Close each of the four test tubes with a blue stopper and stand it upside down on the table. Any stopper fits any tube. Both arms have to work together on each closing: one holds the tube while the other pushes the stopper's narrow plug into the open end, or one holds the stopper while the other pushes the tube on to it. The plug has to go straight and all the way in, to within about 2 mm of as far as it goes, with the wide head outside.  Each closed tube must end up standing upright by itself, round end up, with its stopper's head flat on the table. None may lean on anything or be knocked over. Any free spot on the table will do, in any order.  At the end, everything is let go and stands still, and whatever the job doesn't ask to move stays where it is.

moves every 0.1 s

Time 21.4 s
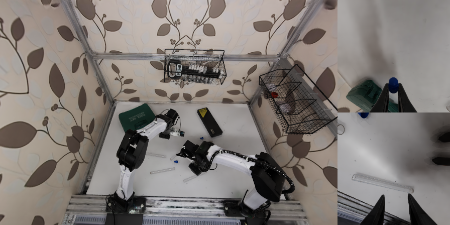C552 R534717317503600500575498566036 L487716377496595532480531407014

R489502499500531507500 L510480502509487486490
R489502499500531506500 L510481502509487486490
R489502499500531506500 L509482501509487485490
R488501499500531506500 L508482502508487485490
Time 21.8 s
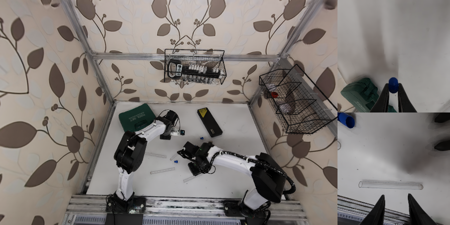C552 R532718315499600498592502539036 L488716375500593535494535407014

R489501499500532506500 L508482503508488485490
R489501499499532505500 L508481505508491488490
R489501499499532505500 L506482505507494490490
R489501500499531505500 L506482505506496492490
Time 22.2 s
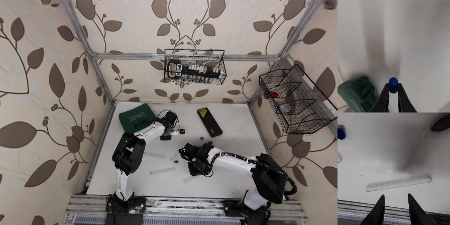C552 R531719313496600496599504515036 L489716375502593538502537407014

R490501499498531505500 L505483504506497493490
R489500500498531505500 L505483504506497494490
R489500500498531505500 L504483503505497494490
R489501500498531504500 L504484504505498495490
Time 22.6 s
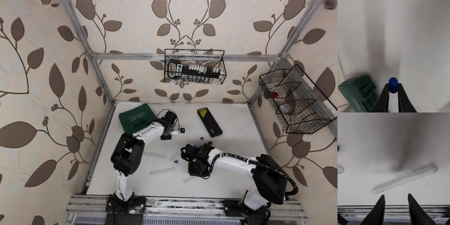C552 R530719311492599493598506483036 L489713375505591541506540409014

R490501500498531504500 L503490503503499496490
R490501501497531503500 L502498501
R491501501497531503500 L500503500
R491501501497531503500 L499503499
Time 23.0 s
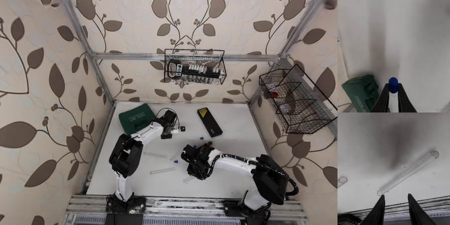C552 R529720310490599491590506456036 L490711376507590543508542410014

R492501501497531503500 L499503499
R492501501496531503500 L499503499
R492501502496531503500 L499502500
R492502502496531503500
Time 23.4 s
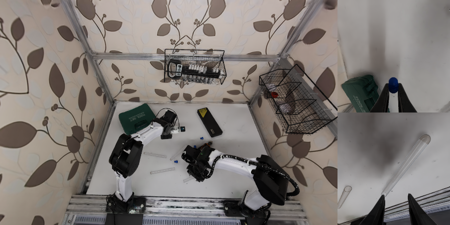C552 R528721309486599489574503433036 L490711376507590542508542410014

R494503503496531502500
R494505504496528502500
R494506505497524502500
R494506505498519502500
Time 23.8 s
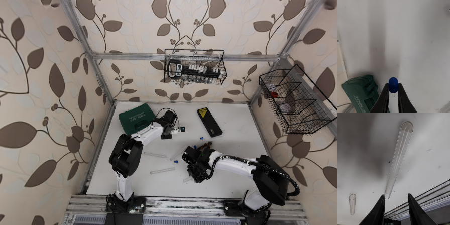C552 R528722308484598488556499417036 L490711376507590542508542410014

R495505505499513502500
R495503506501508501500
R496502506501505501500
R497502506501503501500
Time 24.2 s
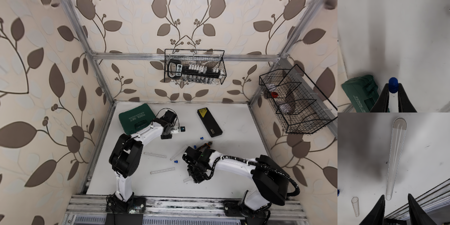C552 R528722308483598488550498414036 L490711376507590542508542410014

R497502506501503501500
R497502506502503501500
R498502506
R499502504
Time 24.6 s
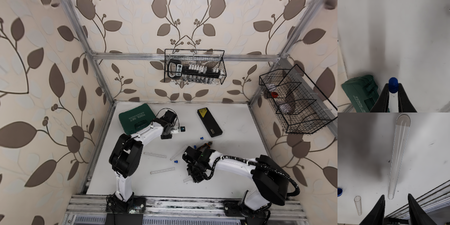C552 R527722309481598489549500413036 L490711376507590542508542410014

R500502503
R501502501
R502502500
R502502500
R502502500
R501501500
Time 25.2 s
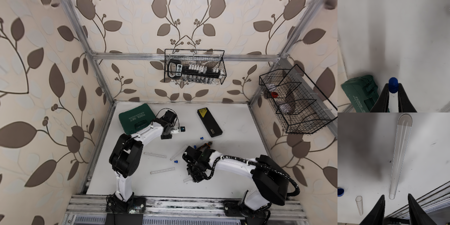C552 R527722309480598490548500412036 L490711376507590542508542409014

R501501500
R501501500
hold
R500506501
R500510502500502499500
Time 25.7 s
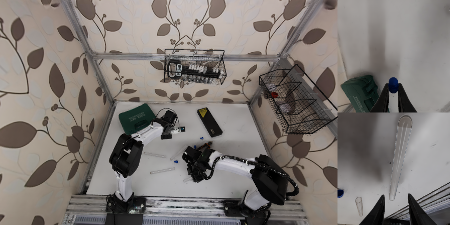C552 R527723309481598490548500412036 L490711376507590542507542409014

R499513503
R498512503500503500500
R497507504
R497505503
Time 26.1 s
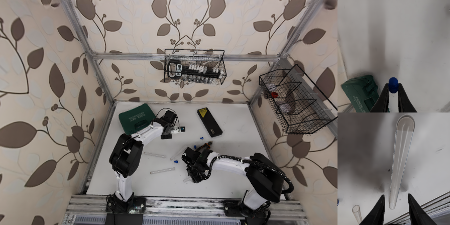C552 R527727309482598489546499411036 L490711376507590542507542409014

R497506503
R498508502
R499509501
R499505501
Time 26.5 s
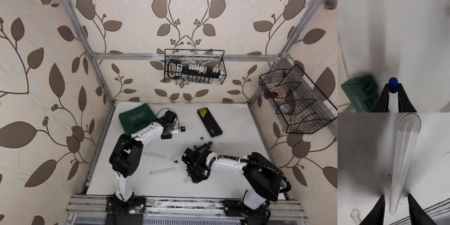C552 R527729309482598489546499411036 L490711376507590542507542409014

R498502502
R498501502
R498501502
R498501502
R498501502
R498501502
R498501502
R498501502
R498501502
R498501502
R498501502
R498501502
R498501502501500501464
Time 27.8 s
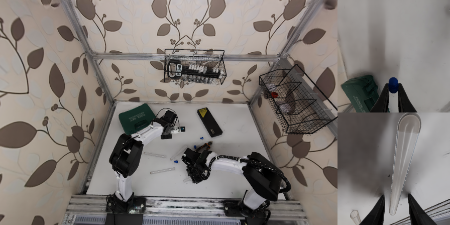C552 R527729310482598490546499411026 L490711376507590542507542409014

R498501502500500501464
R501501499500500500485
R502501498499500499486
R502501498499500499486
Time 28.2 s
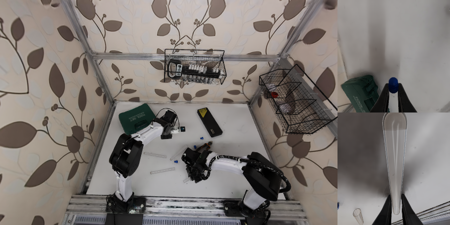C552 R526729310480598491545501411014 L490711376507590542507542409014

R502501498499500499486
R502488498 L502497501501498496490
R502476498 L504494502501497493490
R501470501504495504490 L506491504502495489490
R498465506510490511490 L507489507503494487490
R497464513515486516490 L506488510503492485490
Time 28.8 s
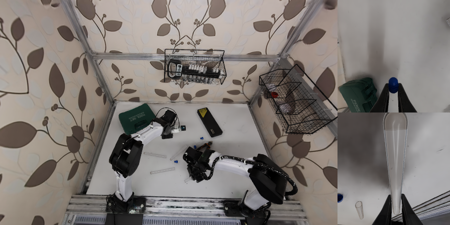C552 R527724310478597492548504412014 L493711376513590542512541410014

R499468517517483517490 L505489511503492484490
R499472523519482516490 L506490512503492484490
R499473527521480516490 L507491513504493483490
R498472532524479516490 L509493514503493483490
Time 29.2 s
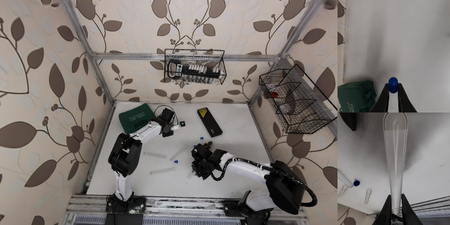C552 R531719316468595503557522421014 L494709380522587545523540411014

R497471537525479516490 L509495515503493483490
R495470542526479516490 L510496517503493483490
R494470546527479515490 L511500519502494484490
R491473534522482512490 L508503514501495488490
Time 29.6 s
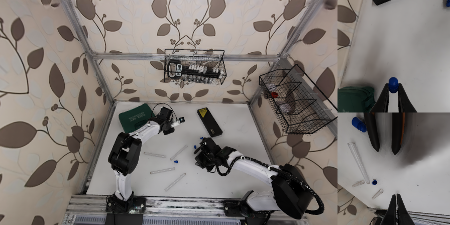C552 R535715328459590516563541434000 L497708385531582548532538413014

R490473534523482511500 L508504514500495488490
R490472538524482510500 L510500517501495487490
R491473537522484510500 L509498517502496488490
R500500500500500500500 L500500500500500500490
